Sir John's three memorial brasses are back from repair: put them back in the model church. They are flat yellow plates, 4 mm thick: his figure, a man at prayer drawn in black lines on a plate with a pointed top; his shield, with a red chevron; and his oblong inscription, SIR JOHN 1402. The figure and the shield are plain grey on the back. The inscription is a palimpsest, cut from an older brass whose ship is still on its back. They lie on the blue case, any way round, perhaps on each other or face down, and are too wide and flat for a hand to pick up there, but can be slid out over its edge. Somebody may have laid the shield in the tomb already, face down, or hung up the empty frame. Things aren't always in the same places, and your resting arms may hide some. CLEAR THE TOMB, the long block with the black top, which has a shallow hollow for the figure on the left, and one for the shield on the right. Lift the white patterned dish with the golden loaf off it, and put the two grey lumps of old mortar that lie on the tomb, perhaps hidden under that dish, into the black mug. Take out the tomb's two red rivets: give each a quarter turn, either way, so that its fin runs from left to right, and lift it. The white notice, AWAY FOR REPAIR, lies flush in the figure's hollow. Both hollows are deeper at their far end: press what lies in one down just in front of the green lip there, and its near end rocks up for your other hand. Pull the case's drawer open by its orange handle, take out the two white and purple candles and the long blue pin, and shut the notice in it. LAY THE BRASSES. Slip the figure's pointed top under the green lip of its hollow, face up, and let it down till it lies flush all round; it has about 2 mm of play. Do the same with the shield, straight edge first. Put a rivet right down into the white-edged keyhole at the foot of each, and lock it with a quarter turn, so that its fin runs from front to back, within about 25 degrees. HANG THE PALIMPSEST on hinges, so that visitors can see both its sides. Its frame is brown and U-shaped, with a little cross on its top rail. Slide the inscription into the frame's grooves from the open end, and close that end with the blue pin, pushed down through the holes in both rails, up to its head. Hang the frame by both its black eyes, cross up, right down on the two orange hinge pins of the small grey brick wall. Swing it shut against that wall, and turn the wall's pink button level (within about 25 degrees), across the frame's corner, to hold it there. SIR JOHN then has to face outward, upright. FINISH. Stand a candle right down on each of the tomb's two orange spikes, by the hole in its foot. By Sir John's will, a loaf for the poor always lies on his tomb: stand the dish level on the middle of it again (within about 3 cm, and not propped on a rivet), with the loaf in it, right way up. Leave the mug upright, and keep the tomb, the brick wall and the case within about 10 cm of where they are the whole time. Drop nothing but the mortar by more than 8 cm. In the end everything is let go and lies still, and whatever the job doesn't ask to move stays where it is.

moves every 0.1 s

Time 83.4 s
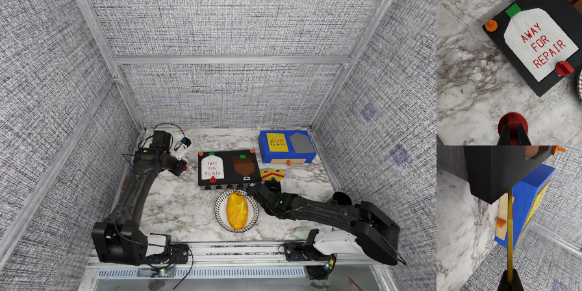C551 R565688354530544584485415550004 L463668359530586541582499442008

R436473520512489519497
R427474521511486522497
R432476517509485524497
R436478515507485524497
R438482516506484523497
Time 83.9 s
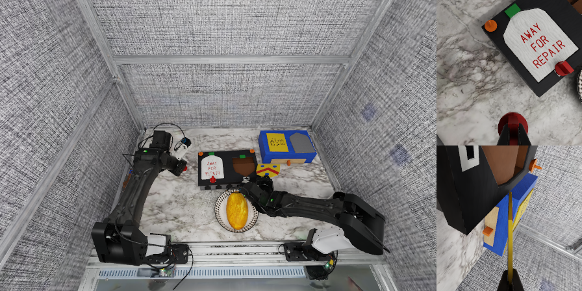C551 R555686357527538588485411543004 L463668359530586541582499442008

R438485518505483520497
R442486519506484516497
R455483518507489512497
R461482516507490511497
R466481514506491510497
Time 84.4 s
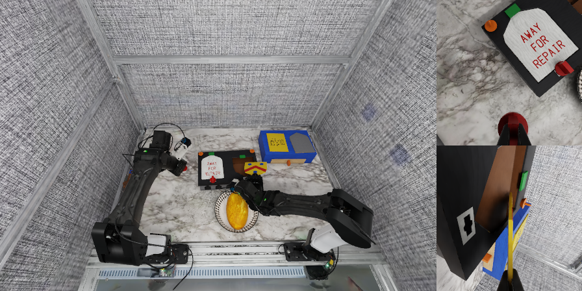C551 R543688361514540591487410542004 L463668359530586541582499442008

R472483510506493510497
R477485509506494509497
R480488507506495509497
R481490506505495509497
R484493505505496508497
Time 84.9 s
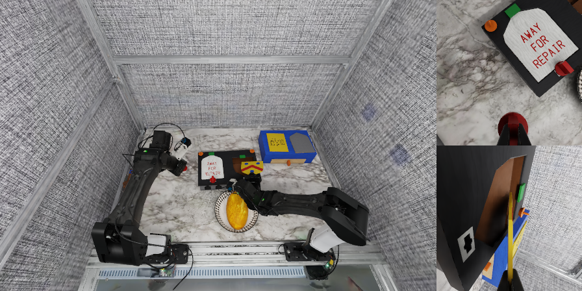C551 R540689362511539591488409540004 L463668359530586541582499442008

R485492505505496507497
R486491504504496507497
R487490503504496506497
R488489503504496506497
R488489503504496506497
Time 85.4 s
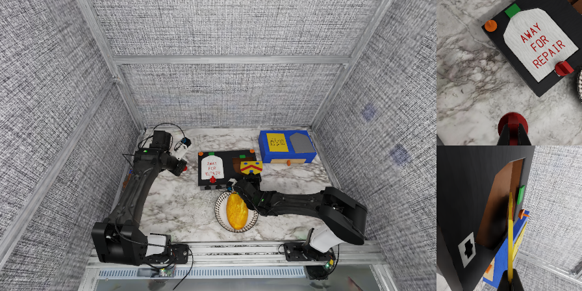C551 R540690363510538592489409539004 L463668359530586541582499442008

R488489503503496506497
R488489503503497506497
R490489503503498505497
R492490502503499505497
R495490502504500504497
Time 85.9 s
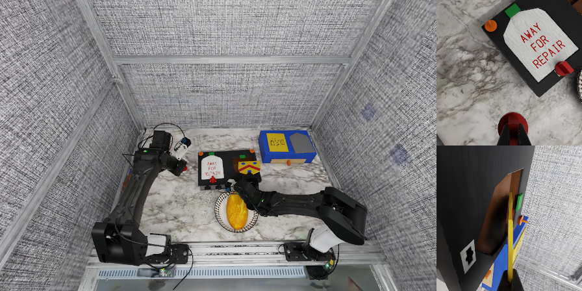C551 R537689363506539592489409539004 L463668359530586541582499442008

R497490503504501504497
R499491503503501503497
R501493502502502502497
R502494502
R502495502
R502495501
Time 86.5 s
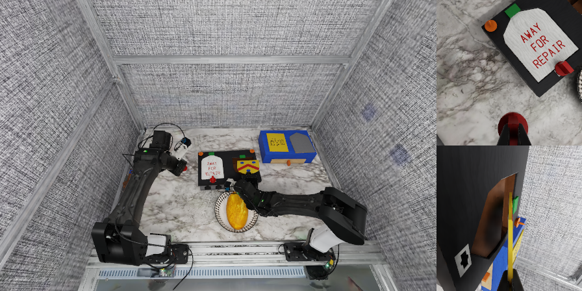C551 R536688363504538593491408538004 L463668359530586541582499442008

R501495501
R501496501
R502497500
hold
hold
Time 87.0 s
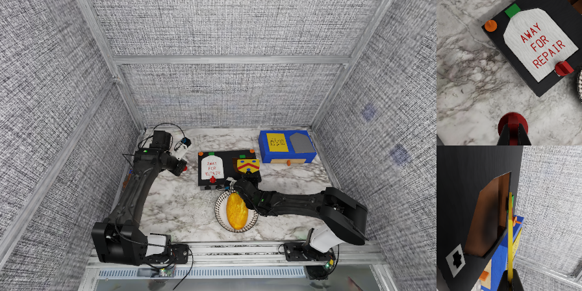C551 R536687363505536593493407537004 L463668359530586541582499442008

hold
R501502500
hold
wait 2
R499502501499495501497
R498502502499490503497
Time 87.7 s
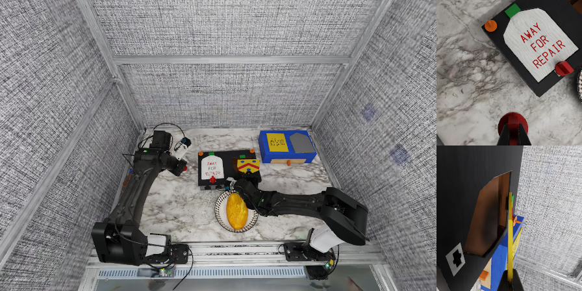C551 R536687363504537593492407537004 L463668359530586541582499442008

R496502502498485505497
R495502503498483506497
R491500503498486505497
R489500501499489503497
R490501500500492502497
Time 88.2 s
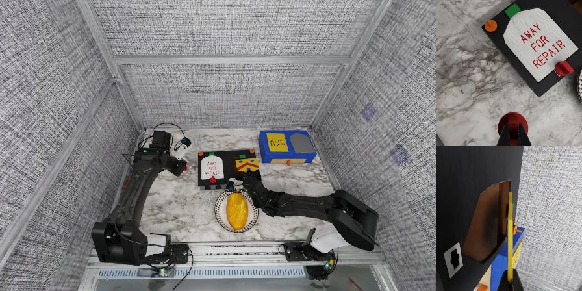C551 R536687364492539592493408538004 L463668359530586541582499442008

R493502500500494501497
R496502500500496501497
R497503499500497501497
R499503500
hold
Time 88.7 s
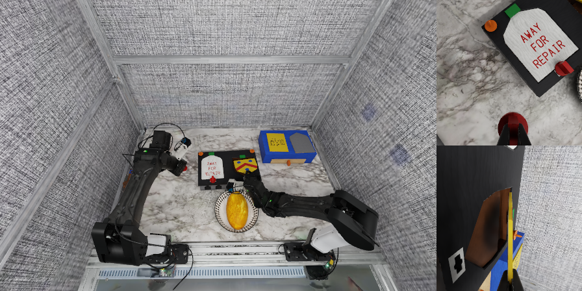C551 R535687364488539591492408538004 L463668359530586541582499442008

hold
hold
hold
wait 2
R501505500
R501507500
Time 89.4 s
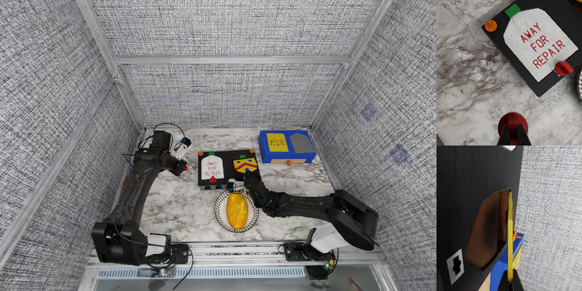C551 R535687364487538591493408538004 L463668359530586541582499442008

R501508500499500499497
R501510501
R501512501498501498497
R501513501
R501510501
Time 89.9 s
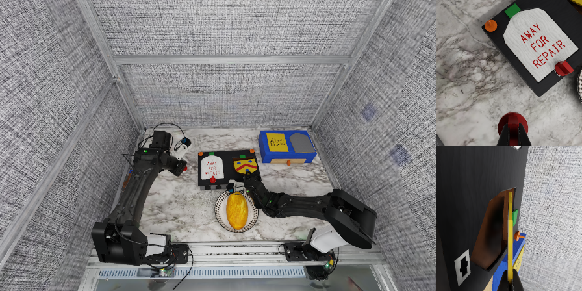C551 R536689364487539591492408538004 L463668359530586541582499442008

R501507500
R500505500
R500505500
R500505500
R500505500
R500503500
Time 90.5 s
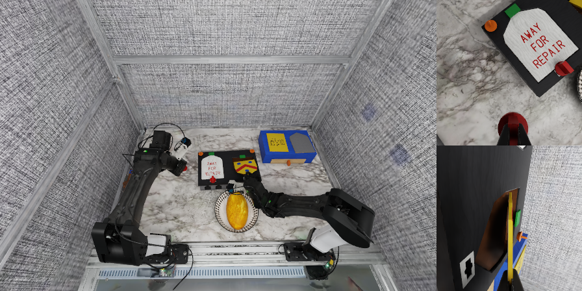C551 R536690364488540591491408539004 L463668359530586541582499442008

hold
hold
hold
R499502500500501501497
R498503501
R496504501500501503497
